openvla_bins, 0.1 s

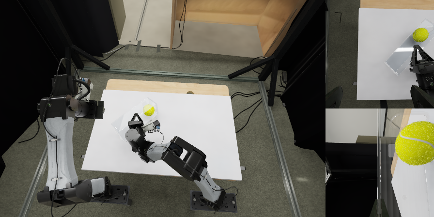R -136 35 956, -13 -78 61, 8 60 79, 3. L -289 5 759, 4 4 100, 100 4 -4, 92. Camera 962, 0 -50 -86

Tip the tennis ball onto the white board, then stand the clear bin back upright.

128 128 128 128 129 128 0 128 128 128 128 128 128 255
